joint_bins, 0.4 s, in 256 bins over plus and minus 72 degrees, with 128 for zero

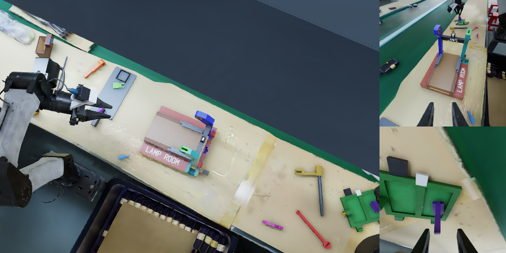R joints -15 125 104 -74 14 -70, 380 -530 71, -13 -21 -97, 82 -57 2, 35. L joints 24 68 53 -80 66 95, 209 309 215, 34 -84 -41, -93 -37 0, 25. Camera 64 -26 1053, 24 12 -96, 45 -89 0

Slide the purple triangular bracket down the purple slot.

128 128 128 128 129 127 98 128 128 128 128 128 128 69
